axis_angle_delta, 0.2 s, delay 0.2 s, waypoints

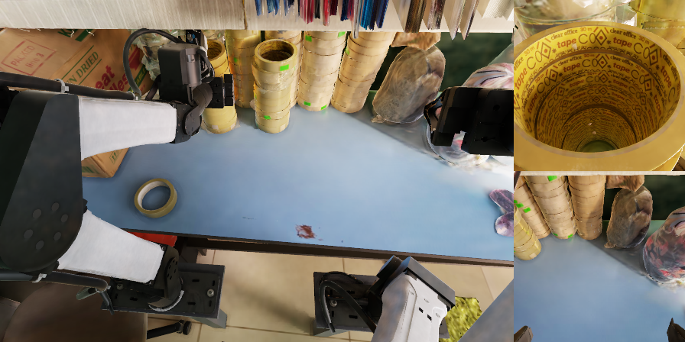R 191 -245 304, 83 0 -56, 0 -100 -1, 92. L 425 166 162, 92 1 -40, 1 -100 -1, 90. Camera -82 -5 552, 56 8 -83, 8 -100 -4

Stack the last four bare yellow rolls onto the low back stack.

right position: 0.0 0.0 0.0
left position: -2.7 0.1 0.6; rotation: -0.87 -0.49 -0.02 0.3; gripper: 9.2
